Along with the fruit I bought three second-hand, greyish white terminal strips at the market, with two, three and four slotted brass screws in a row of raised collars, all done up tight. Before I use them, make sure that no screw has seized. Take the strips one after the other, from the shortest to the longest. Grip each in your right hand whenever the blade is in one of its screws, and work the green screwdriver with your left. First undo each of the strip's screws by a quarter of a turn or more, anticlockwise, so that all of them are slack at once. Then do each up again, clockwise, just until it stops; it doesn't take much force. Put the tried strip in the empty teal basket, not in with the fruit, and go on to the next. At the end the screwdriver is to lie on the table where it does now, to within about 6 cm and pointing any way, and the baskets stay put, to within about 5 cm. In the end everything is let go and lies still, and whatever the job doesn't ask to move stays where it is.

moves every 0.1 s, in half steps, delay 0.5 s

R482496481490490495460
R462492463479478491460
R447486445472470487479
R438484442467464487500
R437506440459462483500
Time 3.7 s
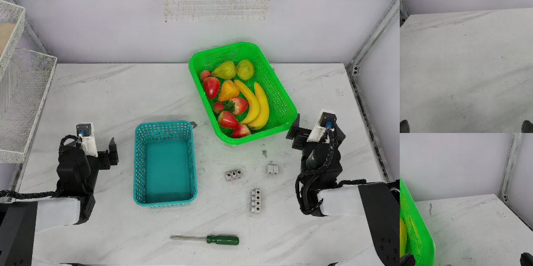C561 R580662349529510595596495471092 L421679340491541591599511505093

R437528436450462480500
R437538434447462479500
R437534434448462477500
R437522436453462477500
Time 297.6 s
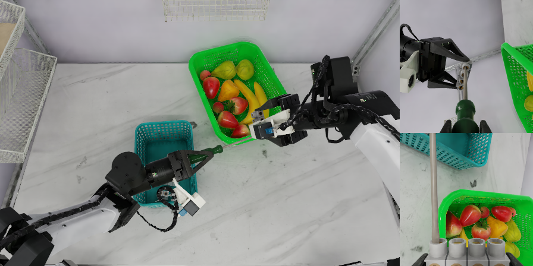C561 R535641331439573532474444579063 L504644312594502535485593533022

R478496493498494505490 L500504500401500465490
R485498495498496505490 L500504500436500477490
R490498495500496504490 L500504500463500488490
R492498497500498504490 L500502500478500493490
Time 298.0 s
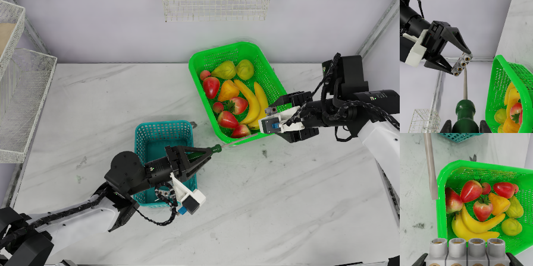C561 R544642335450577539477445580063 L504644313594502535503599485022

R494498496 L500504500486500497490
R494498496 L500502500490500497490
R495498498
hold
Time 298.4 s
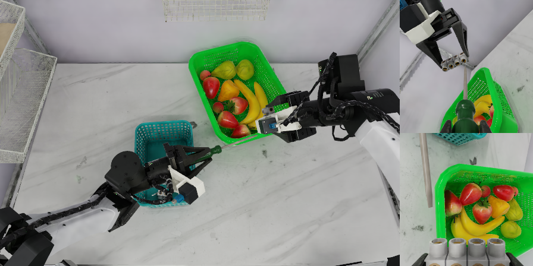C561 R542642335449578538476445580063 L504645313594502535516585450022

hold
hold
hold
R487504505494508500490 L473500512503492501490
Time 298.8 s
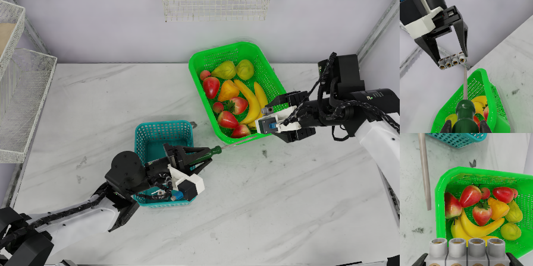C561 R541642335448577537477445580063 L504645313594502534518582445022

R474506510485518501490 L445500525503484501490
R467508515481524501490 L427500532503478501490
R471510524480532499490 L423496533503476501490
R476512526478536498490 L425496533503476501490
R479512525477538496490 L427500532503478501490
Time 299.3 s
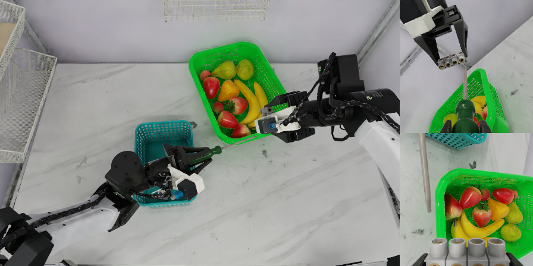C561 R541642334448577537477446581063 L503645313594503535518581445022

R478512526477538496490 L425502533501478502490
R476514522477540496490 L422504531501478502490
R479514519477540496490 L427502528503480501490
R477514517479540495490 L429502527503480501490
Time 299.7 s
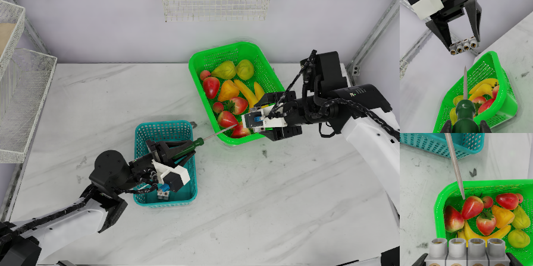C561 R533643336449579534486453587063 L490645319588502548526581448022

R475516518478542493490 L429502527503480501490
R475516518480540493490 L431496526503482501490
R472518517483542494490 L429494527503482501490
R473520514483544494490 L429496527503482501490
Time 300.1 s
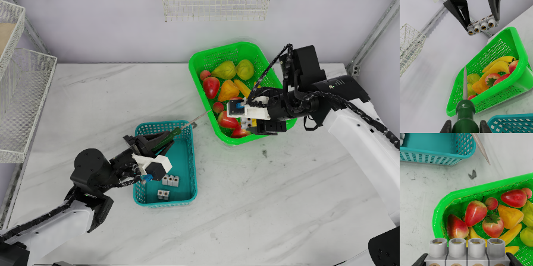C561 R526644338453582532500463593063 L476645326579503561534581453022

R475518514485544493490 L433498527503482501490
R471516515485544493490 L431498528503482501490
R470516516486544492490 L430498531503482501490
R471518513487544494490 L432498534503482501490
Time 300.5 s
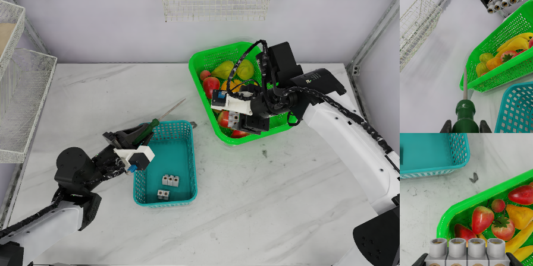C561 R518646340458586530515473595063 L464645332569503572540581458022

R471520509489544493490 L431498539503482501490
R470522505489546493490 L428492542505482502490
R469518508491544493490 L428484542507482502490
R466518506493546494490 L426482543508480503490
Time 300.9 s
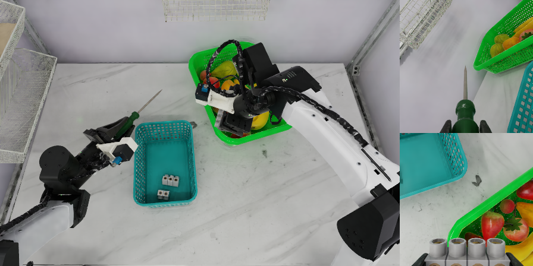C561 R510648341464588530531481593063 L451645336559503581546581464022

R467520504495546493490 L427482545508480503490
R471522502495546493490 L427484545508478503490
R460524500498552494490 L449486534508484503490
R451526499499558496490 L474486521508492503490
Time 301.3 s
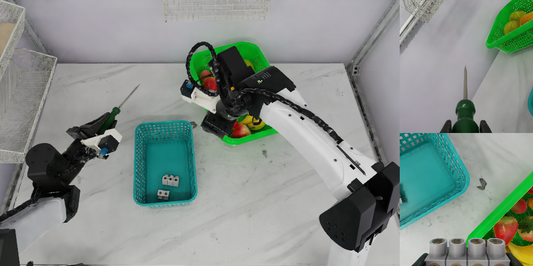C561 R502650340469591529547488587063 L438647342548505588551580468022

R445530491501562497490 L490484514508498503490
R443530485502564499490 L496482512508500505490
R449530483504566499490 L494482513508500505490
R449528485509568501490 L496482512508500503490
